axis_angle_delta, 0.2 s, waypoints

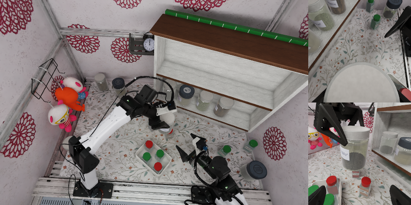R 203 -149 235, 75 65 -8, 66 -75 1, 93. L 296 -54 276, 7 -72 -69, -100 -9 0, 80. Camera -91 -3 982, 57 2 -82, 5 -100 1

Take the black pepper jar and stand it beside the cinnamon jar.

right position: 0.6 0.6 0.6; rotation: 0.81 -0.51 -0.31 1.7; gripper: 9.3
left position: -1.1 -1.1 0.8; rotation: -0.41 0.01 -0.91 4.9; gripper: 6.6
